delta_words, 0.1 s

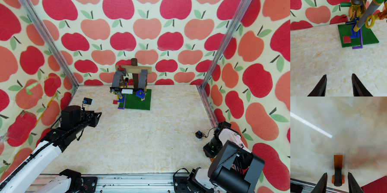R 380 770 206, 7 99 -12, 84 0 54, 36. L -282 591 374, 20 55 81, 97 0 -24, 44. Camera 798, 0 76 65, 100 0 0

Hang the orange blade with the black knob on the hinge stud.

R right 0 tipaway 0 close 36 L open 1
